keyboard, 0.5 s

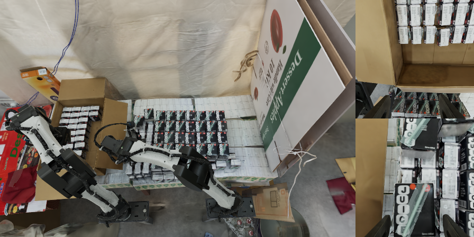R -193 869 351, -1 82 57, 100 -3 7, 65. L -464 789 303, 1 100 -1, -5 1 100, 61. Camera 967, 0 87 49, 100 0 0

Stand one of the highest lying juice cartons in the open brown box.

R> d2 f7 w1 x1 L> x1
